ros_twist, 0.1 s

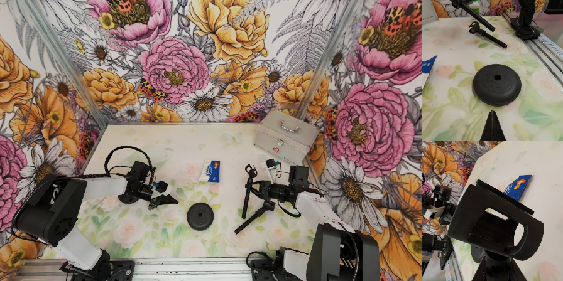R 265 -220 130, 42 81 -41, 39 -57 -72, 24. L 224 81 79, -17 -91 -38, -98 18 1, 0. Camera -68 -61 797, 65 -1 -76, -1 -100 0

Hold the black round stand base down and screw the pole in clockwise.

right_twist: {linear: {x: -0.035, y: 0.095, z: 0.031}, angular: {x: 0.13, y: -0.48, z: 0.52}}
right_gripper: {position: 0.000}
left_twist: {linear: {x: 0.001, y: 0.003, z: -0.003}, angular: {x: 0.00, y: 0.00, z: 0.00}}
left_gripper: {position: 0.000}
